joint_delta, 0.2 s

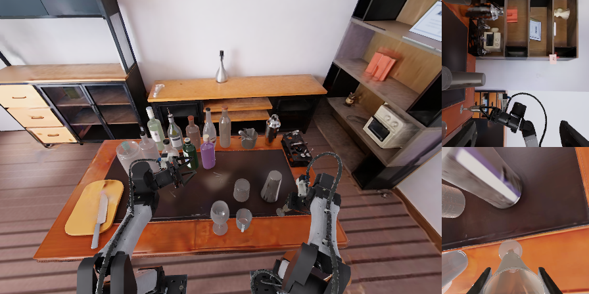R joints -32 71 56 -56 -20 -14, 250 -322 148, 43 12 -89, -21 -95 -23, 45. L joints 2 73 46 25 62 -90, 344 91 314, 49 -87 -1, 3 0 100, 80. Camera -102 -6 872, 70 -3 -72, -4 -100 0

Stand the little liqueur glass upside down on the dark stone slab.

R539511552436405572455 L500500500500500500501
